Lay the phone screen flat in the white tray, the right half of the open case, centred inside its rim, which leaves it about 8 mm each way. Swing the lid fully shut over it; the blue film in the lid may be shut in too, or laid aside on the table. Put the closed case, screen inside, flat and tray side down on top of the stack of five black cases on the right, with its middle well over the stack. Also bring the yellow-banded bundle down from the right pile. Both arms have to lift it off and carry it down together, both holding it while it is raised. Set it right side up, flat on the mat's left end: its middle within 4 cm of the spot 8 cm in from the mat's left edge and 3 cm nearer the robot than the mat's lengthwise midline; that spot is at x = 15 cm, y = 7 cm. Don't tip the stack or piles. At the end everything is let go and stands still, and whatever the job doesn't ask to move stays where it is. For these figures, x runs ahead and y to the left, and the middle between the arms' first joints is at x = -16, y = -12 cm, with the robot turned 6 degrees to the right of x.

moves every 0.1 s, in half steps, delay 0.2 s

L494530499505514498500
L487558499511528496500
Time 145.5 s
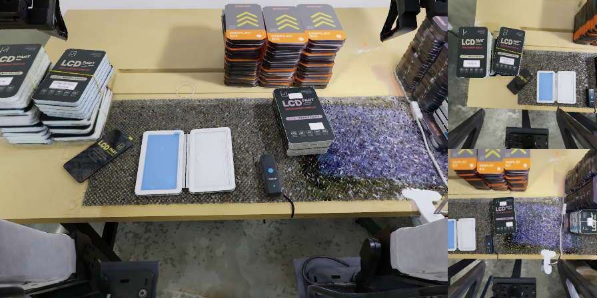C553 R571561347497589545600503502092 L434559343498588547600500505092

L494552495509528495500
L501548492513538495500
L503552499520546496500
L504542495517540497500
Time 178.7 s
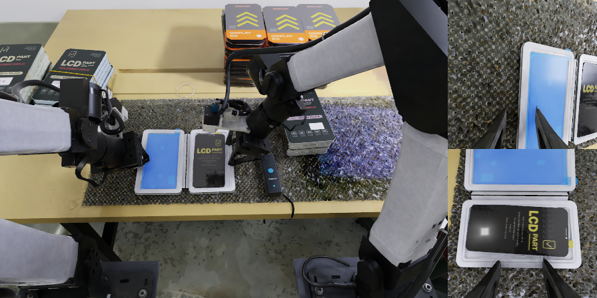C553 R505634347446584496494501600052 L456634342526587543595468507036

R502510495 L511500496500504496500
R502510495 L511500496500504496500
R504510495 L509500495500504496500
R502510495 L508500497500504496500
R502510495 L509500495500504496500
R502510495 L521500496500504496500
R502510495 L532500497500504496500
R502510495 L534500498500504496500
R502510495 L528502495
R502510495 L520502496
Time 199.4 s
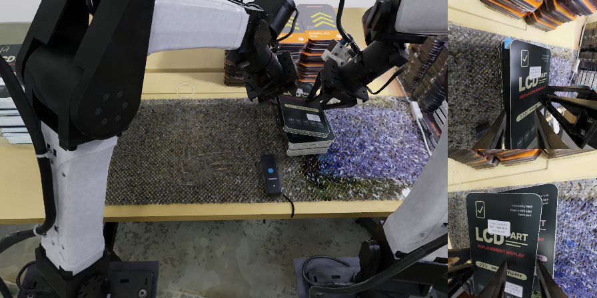C553 R553618369454587517589546505036 L536613368551583523585447505035

R476526489494490524500 L553508499501504492500
R468526483494490524500 L547506499501504492500
R466530483492492523500 L545506498502504490500
R466532478492494523500 L541506496501504492500
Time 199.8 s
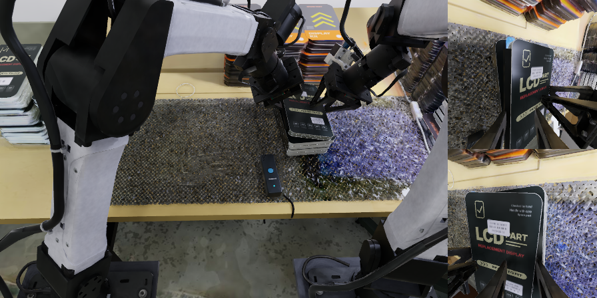C553 R556621371454587516589546507036 L539617369550583523585447506035

R466532474490494522500 L537506490501506494500
R466536469486494522500 L534510487499506493500
R466538469487494520500 L532514483498506495500
R468542468485494519500 L530520483498506495500
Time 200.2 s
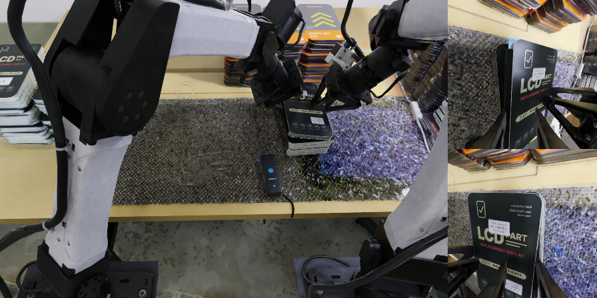C553 R556621372453587518588546507036 L539618370550583524585447507035

R467544466485494519500 L528522482497506497500
R467544466486494518500 L529520480495506496500
R467544466484494517500 L529516480495506496500
R467544466484492517500 L529516480495508496500
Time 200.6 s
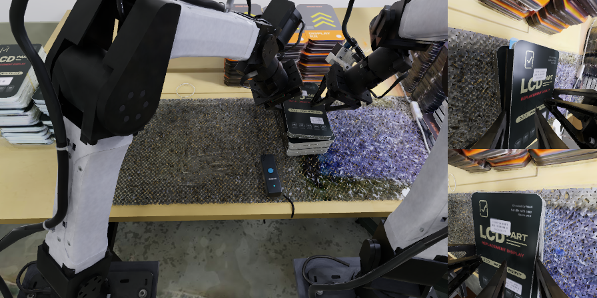C553 R556621372452586519588547507036 L539619371550583525585447507035

R467544466485492515500 L529514480495508496500
R467544466485492515500 L529514478495508496500
R467544466484492517500 L529514478496508494500
R467544466484492517500 L529512478496508494500
R467544466485494515500 L529512478495508496500
R467544466482494516500 L529512478495508496500
R467544466482494516500 L529510478496508494500
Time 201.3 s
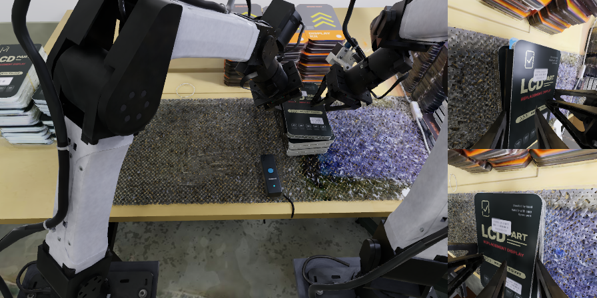C553 R556621372452586519588547508036 L539619371549583525585448507035

R472538470485494513500 L524520480495506498500
R477532472486494511500 L519530478494506499500
R484530477488496508500 L512532479493504501500
R490526483490496507500 L503534477491502505500
R497526483492498503500 L496530479490500507500
R501524487493500501500 L489528480490500509500
R512508492496498500500 L481522478490500509500
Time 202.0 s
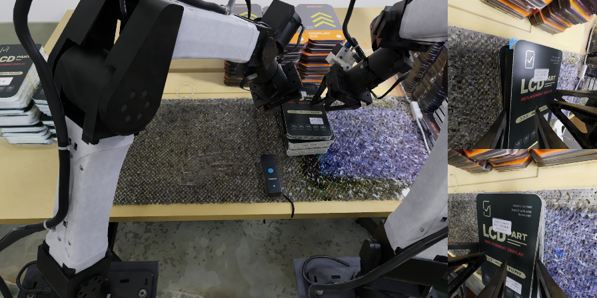C553 R556621372452586519588547508036 L539620371549583525585448507035

R523490497498500499500 L473514486492498508500
R531472499 L467490490495498506500
R537460501 L462462492
R527442488512492503500 L443420496504498506500
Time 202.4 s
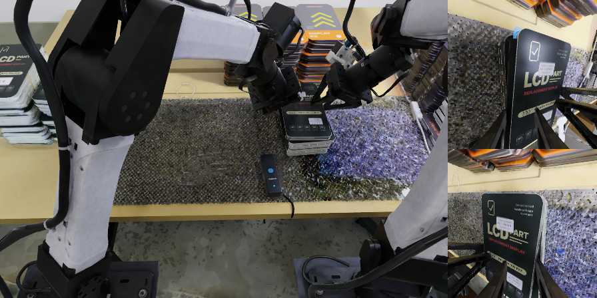C553 R556619372451585518587548509036 L537622367547586520587451509035

R512426477524482506500 L426378504512498508500
R491430472529478509507 L420372508517498506509
R474444475528478510507 L424386512522500505509
R462468472521480512500 L424408508519500506500
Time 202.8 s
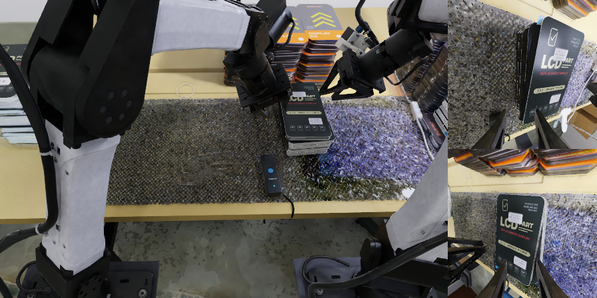C553 R558607371448582523585549518038 L527612363542589516589456512039

R471496472509486509500 L441440509514500508500
R459502473508486508505 L434448506513500510506
R449500473512484508505 L426450500512500512506
R437496470514482508500 L414438497515498511500
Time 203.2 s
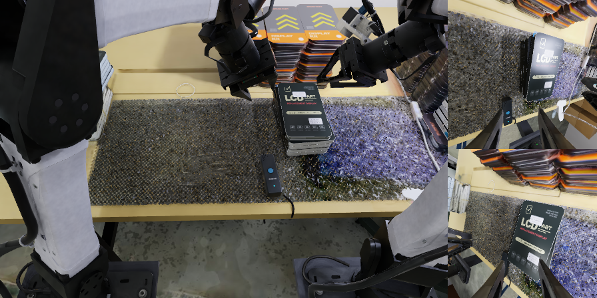C553 R553601369442577529581550530044 L519602362541590518590457509046

R454500471508488508500 L428446499516498509500
R451502472507488510500 L425456497514498513506
R447506472507488510500 L416466493509498515506
R433504468509484510500 L400464493508498517500
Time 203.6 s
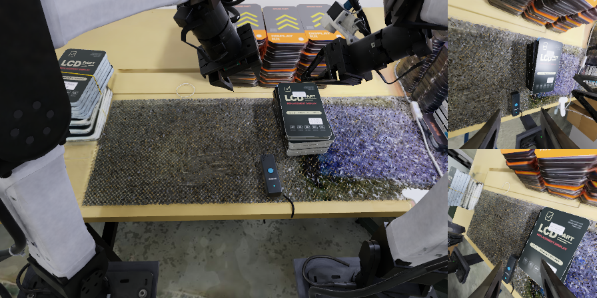C553 R544598368437571532576548543046 L510593360540589522590458507052

R454506471503490508500 L424468499510498513500
R454506471503492508509 L425474506511500514506
R449506473505490509509 L416482511511502516506
R437504470507488510500 L400480517510500517500
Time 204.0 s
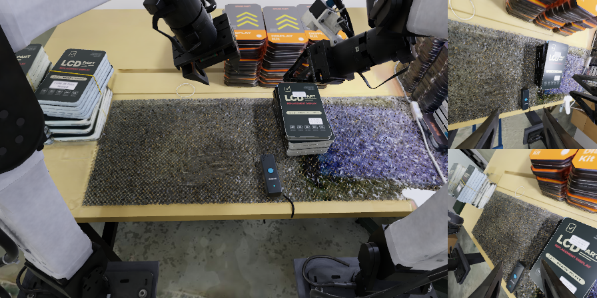C553 R534595366432565533570546554050 L500589359536591523592462508057

R435504469507486510505 L397480524510500517506
R437508470507488510500 L400480532512502516506
R439510470507488510500 L401478541515504515500
R461516474499494506500 L429480532513504515500
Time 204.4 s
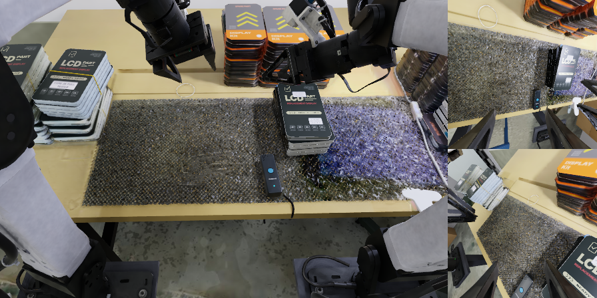C553 R521592363425557533562542567059 L486589362530592523594467509066

R463520479498494505500 L429486532510504513506
R456520487502492505500 L424492534509504515506
R445520486506488505500 L406498543506502516500
R463526486498492504500 L428502534504502515500
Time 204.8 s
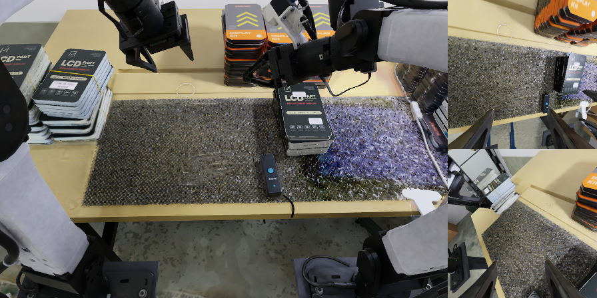C553 R512589362420551533555538574059 L475586367527592528595470507071

R464536493497494503509 L428504534504504515506
R457542503501492503509 L421502535504504515506
R446550509501490503500 L405500541505502518500
R465558504494494499500 L424502532504502515500
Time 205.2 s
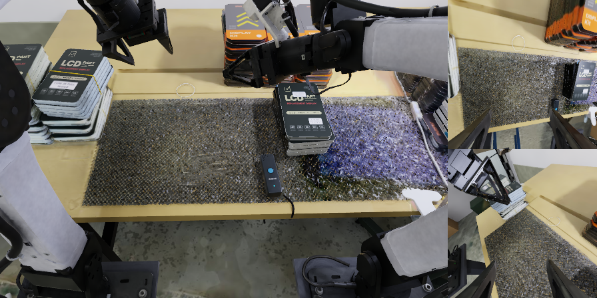C553 R503586362415542532547532582067 L464587372523593530596474506077

R466560507494494499505 L427502531502502514506
R459554513500492500505 L419502534502502516506
R447558516502488501500 L405504541503502517500
R461552513498492499500 L423504529502502514500
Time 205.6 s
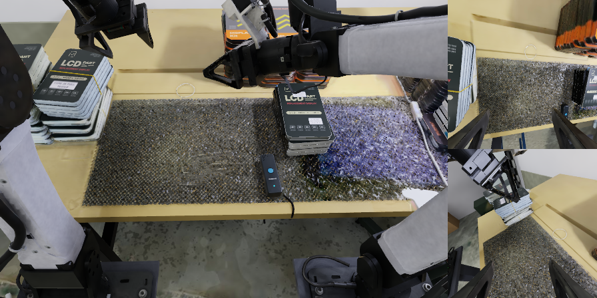C553 R494588365412537529540527587071 L454587377520593531597477506082

R461540520502492501500 L424504527502502516506
R451528526509490504500 L420502532502502516506
R440530530513488506500 L404506538503502517500
R461538520504492500500 L425508526500500515500
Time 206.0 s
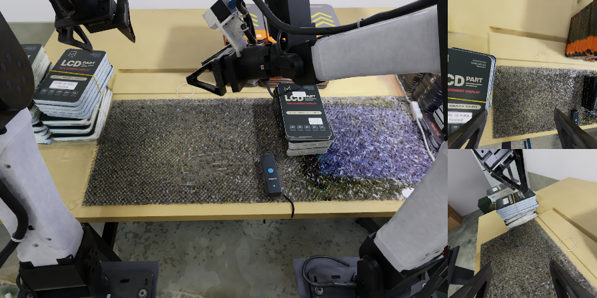C553 R485591367409533524533523592071 L443587383517593533598481505088

R458540521504492500509 L427510526499502513500
R448534529512490503509 L425508536500502511500
R440536530514488502500 L416512541500500509500
R437546529514486502505 L418522540499500508500
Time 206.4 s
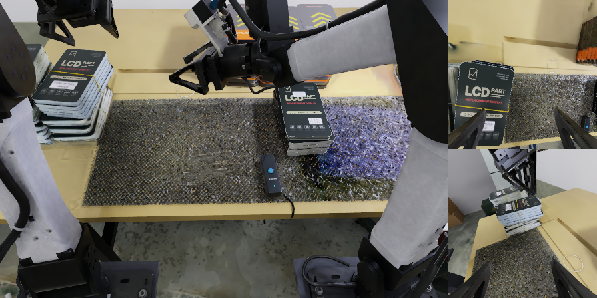C553 R476591370406526520525517595079 L433588388513593534599485505088

R432544531518484504500 L427524542498502505500
R441544529516486503500 L440518537
R441554524511490500500 L455526532
R438558525511492500500 L467532529
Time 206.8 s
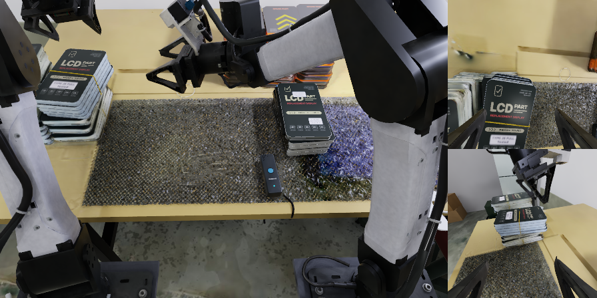C553 R464594374403520513515507599084 L422591395511594533599487505088

R453554521507496499500 L478526521
R458564516 L482518512
R464564517498504495500 L482508505
R463564519496504494500 L483502503
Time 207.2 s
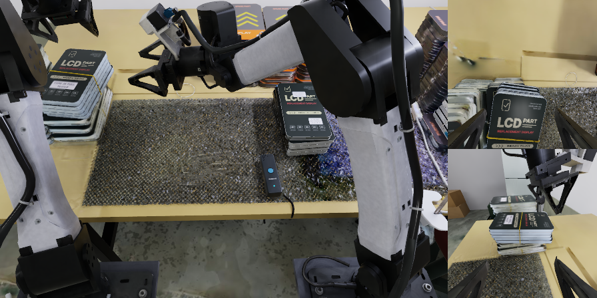C553 R454597376402517508509501600084 L420595399511594532599487504088

R477562518494508493500 L483502503
R484558521496510494500 L483502503
R485556524496510494500 L485502504
R485556524494510493500 L488504503
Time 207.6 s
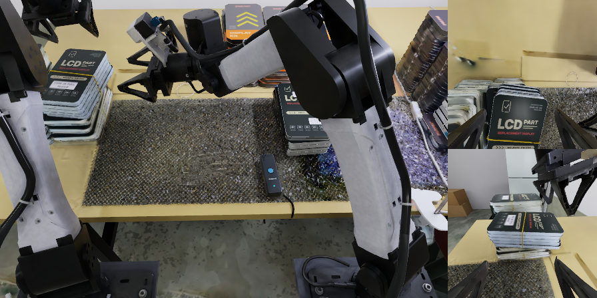C553 R449601375401516506506500600084 L419595399511594532599487504088

R488558523494512493500 L488504503
R490556522494512493500 L488506501
R490554522494512493500 L488506501
R490554522492512492500 L489508500
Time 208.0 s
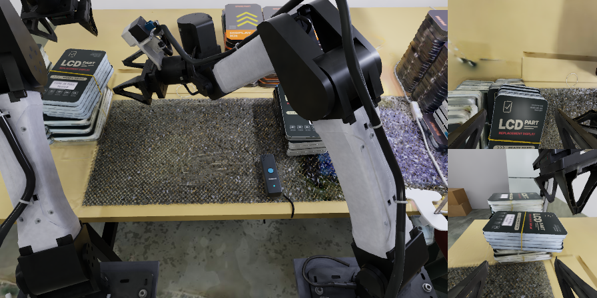C553 R445603376401516505505499600084 L419594399511594533599487504088

R490554522494512493500 L487508499
R497552521494510493500 L489508500
R502550521492510492500 L489508500
R506546520492512492500 L489508500
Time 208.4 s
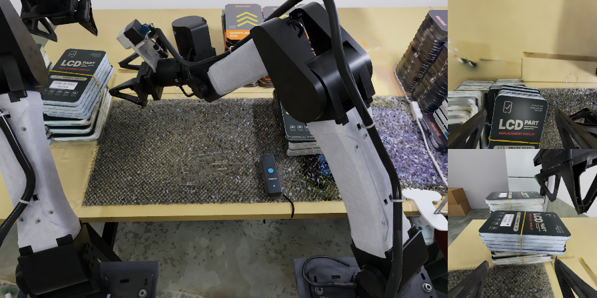C553 R443604376401516506505499600084 L419594399511594533599487504088

R506544520494510493500 L489506500
R507546518492510492500 L489508500
R507546518492510492500 L489508500
R507546518492510492500 L491508500
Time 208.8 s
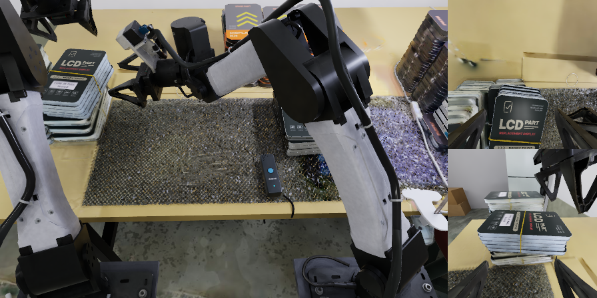C553 R443604376401516506506499600084 L419594399511594533599487504088

R507546518492510492500 L491508500
R507546518492510492500 L491506500
R506540516494510493500 L491508500
R505526513495508496500 L491506500
R505512509 L491506500
